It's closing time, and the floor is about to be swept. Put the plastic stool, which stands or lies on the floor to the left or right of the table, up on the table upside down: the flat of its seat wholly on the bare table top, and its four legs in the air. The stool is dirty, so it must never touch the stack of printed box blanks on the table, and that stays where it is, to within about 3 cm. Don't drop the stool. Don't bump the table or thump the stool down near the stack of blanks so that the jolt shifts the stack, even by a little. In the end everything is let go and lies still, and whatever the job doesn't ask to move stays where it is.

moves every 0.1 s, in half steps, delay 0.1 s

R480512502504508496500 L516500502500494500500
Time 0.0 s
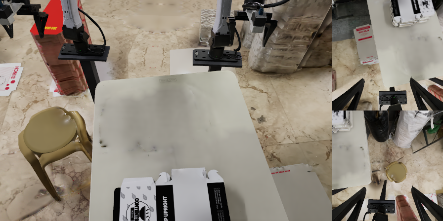C553 R391636431498588452400500503092 L566635420496587451400500509092

R460526504509518491500 L535500505500486500500
R442540505513526485500 L549500507500480500500
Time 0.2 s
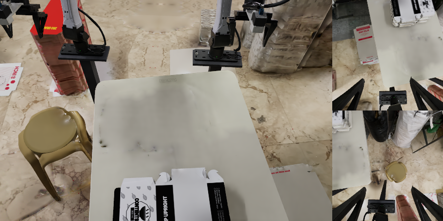C553 R389637431497588452400500506092 L567635420496587451400500508092

R438550506514530481500 L555500511500478500500
R454540504510524481500 L545500510500482500500
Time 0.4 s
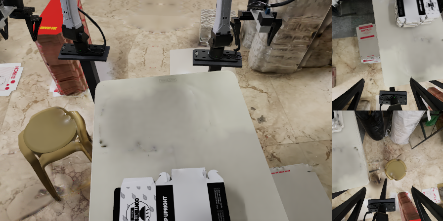C553 R383640432495590457401502514092 L571635421499587451400500502092

R454540504510524479500 L545500512500482500500
R450542505508528479500 L548500516500480502500
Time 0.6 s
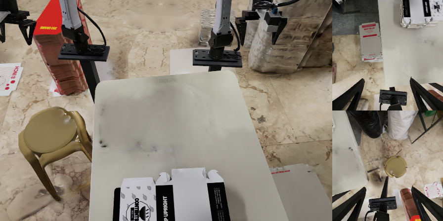C553 R378644433496592461402505522092 L575635421502587451400500496092

R454542506508526479500 L544500514500482502500
R454544506508528477500 L542500516500482502500
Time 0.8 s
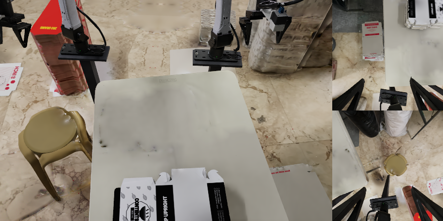C553 R373647434497593465405508529092 L579636423505587451400500490092

R448544507506530477500 L544500516500482500500
R450542505504528480500 L540498516500484500500
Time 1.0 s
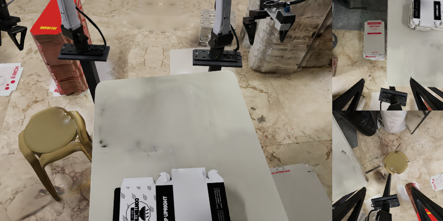C553 R368651436498595468408511537092 L583636424507587452401500485092

R450546507504528480500 L540498518500484500500
R449548509504530478500 L544498520500482502500
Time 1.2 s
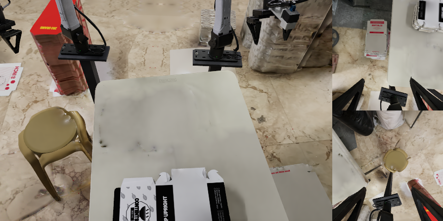C553 R364655437500596471411514544092 L586636425510588453402500480092

R451546511504528478500 L542498520498482500500
R451550511504528478500 L540496518498484500500
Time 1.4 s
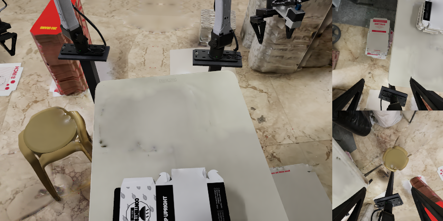C553 R359659439503596474416516552092 L590636427512588454403500474092

R451554513502530478500 L540496520498484500500
R453552514502530480500 L538496521498484500500
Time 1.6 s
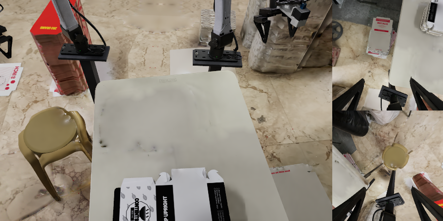C553 R354663441505597476421519558092 L593636429515588455405500469092

R456554518504530478500 L538496521498484500500
R456556520502530478500 L538496522498484500500
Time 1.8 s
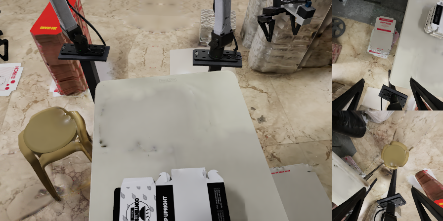C553 R350668443508597478427521565092 L597636431517588456407500464092

R458556520502530480500 L536496523498484500500
R460558524502530478500 L534496523498484500500
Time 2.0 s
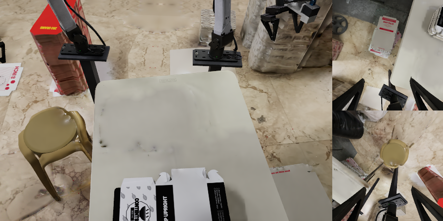C553 R346672446511597479433523571092 L600636433520588457409500458092

R460560526502532478500 L536496525498484500500
R462560526502530478500 L534496525498484500500
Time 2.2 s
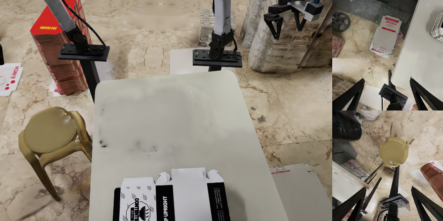C553 R343677448514597480440525576092 L603636435522588458411500454092

R466562527502530478500 L535496527498484498500
R468564527500532478500 L535494527498484498500
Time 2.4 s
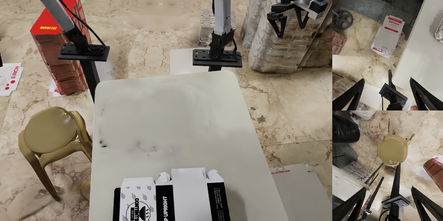C553 R339682451518596481448526581092 L606636438524588459414500449092

R471562529500532478500 L533496529498484498500
R473566531500532476500 L533496529498484498500
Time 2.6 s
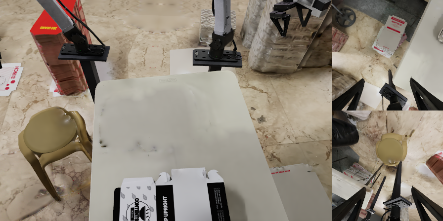C553 R336687455521596481455527585092 L609636440526588460417500445092

R475568531500532476500 L533496531498482498500
R477566530500530478500 L531494531498484498500
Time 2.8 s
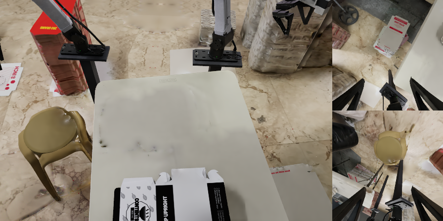C553 R334692458525595480464528589092 L611636443528588462420500440092

R481568532500532478500 L531496533498484498500
R483570532500532478500 L531496535498482498500
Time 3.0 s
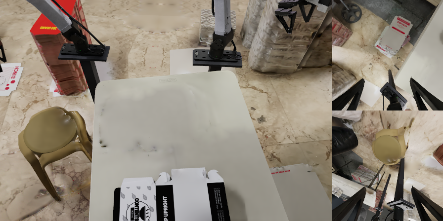C553 R332698461529594480472528592092 L614636445530588463423500436092

R485570532500532478500 L529496533498484498500
R489574531500532478500 L527496534498484498500
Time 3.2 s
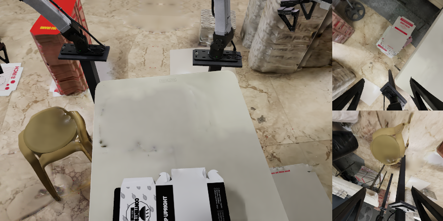C553 R330704465532592479481528594092 L616636449532588465427500432092

R491576531500534478500 L525496534498484498500
R495574531500534476500 L525494534498484498500
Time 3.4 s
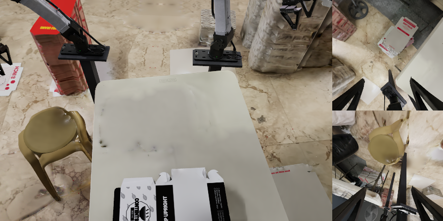C553 R329710468535591477489528595092 L618636452534588467430500428092

R499576530500534476500 L523494530498486498500
R499578530498534478500 L519496528498488498500
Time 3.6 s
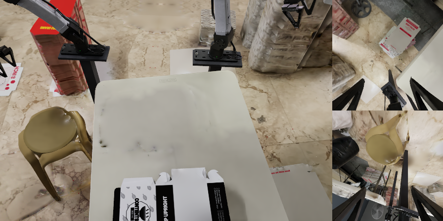C553 R329716472539589475498527596092 L620636454536588468434500425092

R501578530498534478500 L518494524498488498500
R507580529498534478500 L511494515498494498500
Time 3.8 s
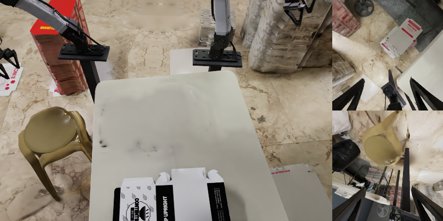C553 R328722475541587473507526596092 L622636457537588470437500422092

R509582527500534478500 L507496507
R510582525500534478500 L504494502
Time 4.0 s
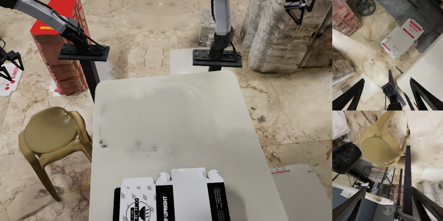C553 R329729478543585470516525595092 L622636458537588471439500421092

R509556515498526484500 L504494500
R509556513499526486500 L504494500
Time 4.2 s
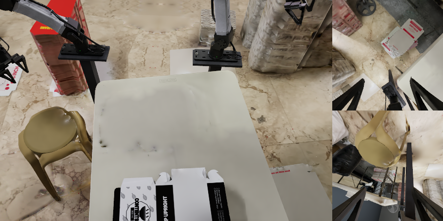C553 R330735481546583468524523594092 L623636458537588471439500421092

R507560515499528486500 L504494500
R516578521498532480500 L502494500
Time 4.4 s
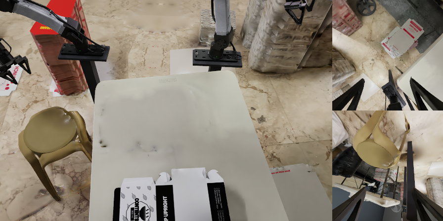C553 R330739482546582466529522593092 L623636458537588471439500421092

R516562517498526482500 L502496498
R511560513499526486500 L502496498
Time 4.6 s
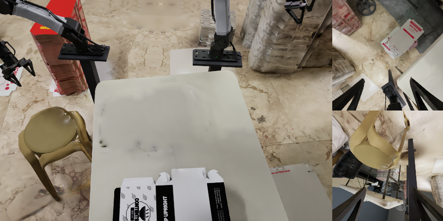C553 R333746485548580464537519591092 L623636459537588471439499421092

R503562512499528490500 L502496498
R509576515499532488500 L502496500
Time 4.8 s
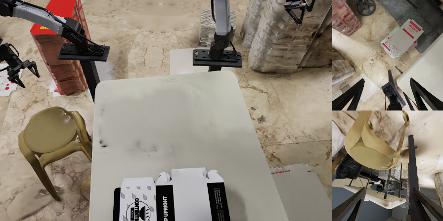C553 R334750486549578462542517589092 L623636458537588470439499421092

R509560511499528488500 L502496500
R509560509499528488500 L502496500
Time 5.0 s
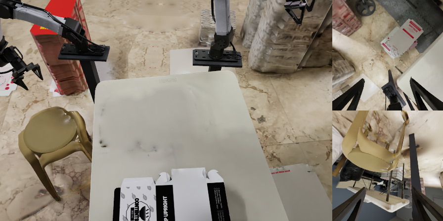C553 R337757488550576459549515586092 L623636458537588470438499421092

R507564509499528490500 L502496500
R511578513501532488500 L502496500
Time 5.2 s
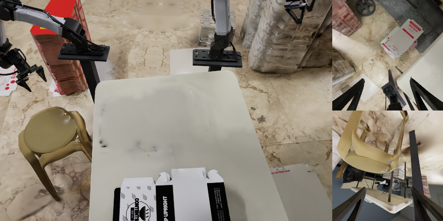C553 R338761489550575457553513584092 L623636458537588470438499421092

R513560509501526488500 L502496500
R515560505501526490500 L502496500
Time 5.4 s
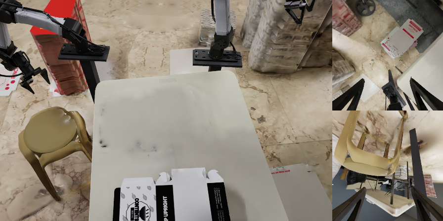C553 R341768491550574454559510580092 L623636458537588470438499421092

R512564503499528492500
R520576504499532488500
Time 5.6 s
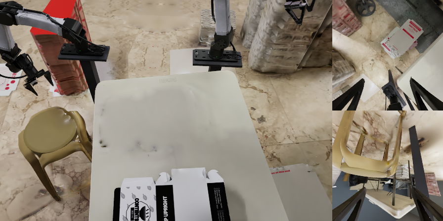C553 R342772491549573452563508577092 L623636458537588470438499421092

R522560502499526488500
R522558498499526488500
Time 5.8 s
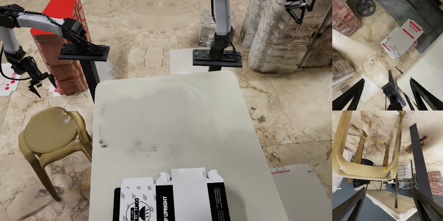C553 R346778492548571449568505573092 L623636458538588470438499421092

R518562494499526492500
R526574494499530490500
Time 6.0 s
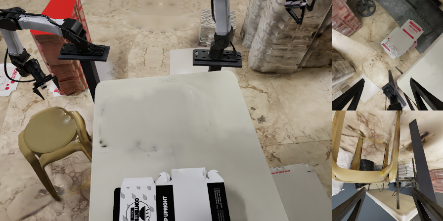C553 R348783492548570447572503570092 L623636458538588470438499421092

R527556491499526488500
R529554487497524488500
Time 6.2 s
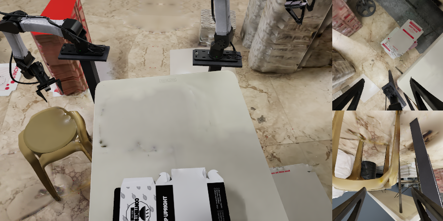C553 R351789492547569445576501565092 L623636458538588470438499421092

R519552486497524490500
R519554486497524492500
